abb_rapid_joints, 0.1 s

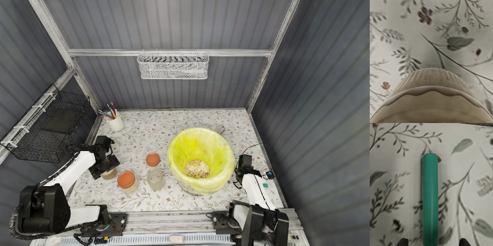R joints -16 59 23 -40 32 63, 143 -435 48, 6 -56 -83, -99 -13 1, 43. L joints -2 75 48 -55 -12 -42, 231 335 82, 13 20 -97, 66 -75 -6, 84. Camera -130 -71 883, 65 -1 -76, -2 -100 0
T_ROB_R: MoveAbsJ [-15.7,58.8,23.1,-39.9,32.2,63.3], vmax, fine, tool0;
T_ROB_R: g_MoveTo 42.8;
T_ROB_L: MoveAbsJ [-1.6,74.9,48.2,-54.8,-11.6,-41.6], vmax, fine, tool0;
T_ROB_L: g_MoveTo 83.6;

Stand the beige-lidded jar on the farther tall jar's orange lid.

T_ROB_R: MoveAbsJ [-15.6,62.4,20.3,-31.7,32.3,63.3], vmax, fine, tool0;
T_ROB_R: g_MoveTo 42.3;
T_ROB_L: MoveAbsJ [-9.1,65.6,58.1,-68.6,-11.5,-24.5], vmax, fine, tool0;
T_ROB_L: g_MoveTo 66.4;
